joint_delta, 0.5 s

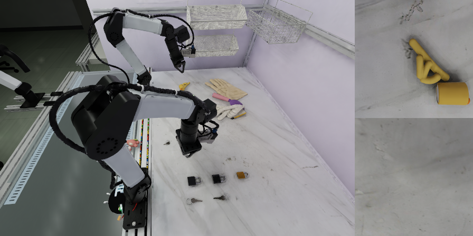R joints 33 84 53 -59 0 21, 196 -177 68, -2 -1 -100, 21 -98 1, 39. L joints 18 65 49 -54 4 9, 235 367 122, 32 5 -95, 14 -99 -1, 65. Camera 126 -501 615, 7 68 -73, 99 -10 0

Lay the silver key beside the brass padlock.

R788536546491501783501 L500500500500500500499
